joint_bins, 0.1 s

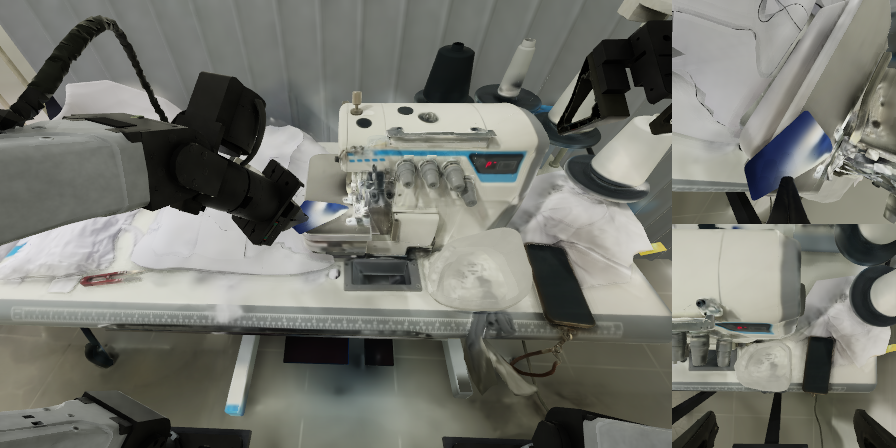R joints -12 77 99 -84 -6 -11, 274 -269 307, 47 1 -88, 1 -100 -1, 93. L joints -20 75 51 -30 15 -67, 303 73 133, 44 -44 -79, 51 -59 62, 0. Camera -9 4 468, 66 3 -75, 3 -100 -2

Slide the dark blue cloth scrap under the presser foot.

128 128 128 128 128 128 255 128 128 128 128 128 128 0
